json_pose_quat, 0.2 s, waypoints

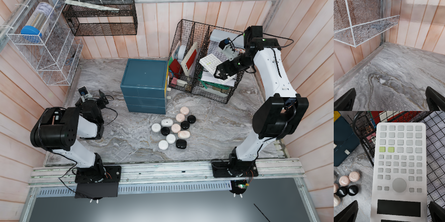R 387 -277 242, 42 32 -85, 54 -84 -4, 97. L 364 372 118, 91 39 -16, 40 -91 4, 97. Camera -180 -6 844, 52 -1 -86, -3 -100 -1
{"right": {"position": [0.387, -0.277, 0.242], "rotation": [0.097, -0.924, -0.266, -0.256], "gripper": 0.097}, "left": {"position": [0.364, 0.372, 0.118], "rotation": [0.120, -0.744, -0.168, -0.635], "gripper": 0.097}}

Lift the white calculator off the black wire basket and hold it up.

{"right": {"position": [0.395, -0.279, 0.235], "rotation": [0.079, -0.925, -0.255, -0.272]}}
